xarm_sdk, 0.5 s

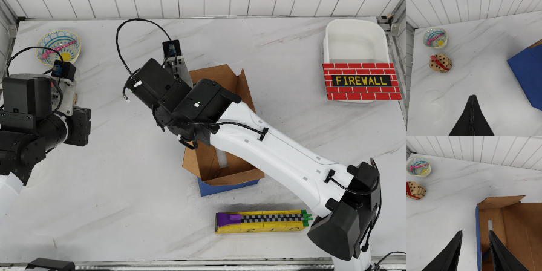R 358 51 213, 64 8 -77, 16 -99 2, 47. L 324 257 199, 62 -12 -77, -18 -98 1, 0. Camera -7 6 846, 40 0 -91, -1 -100 0
right.set_servo_cartesian([358.1, 51.3, 212.9, 178.3, -40.1, 10.1])
right.set_gripper_position(429)
left.set_servo_cartesian([324.3, 256.8, 198.8, 179.4, -39.5, -10.1])
left.set_gripper_position(0)

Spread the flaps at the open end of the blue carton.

right.set_servo_cartesian([350.8, 52.3, 247.4, 175.7, -37.6, 11.9])
right.set_gripper_position(434)
left.set_servo_cartesian([324.1, 256.8, 198.7, 179.4, -39.5, -10.1])
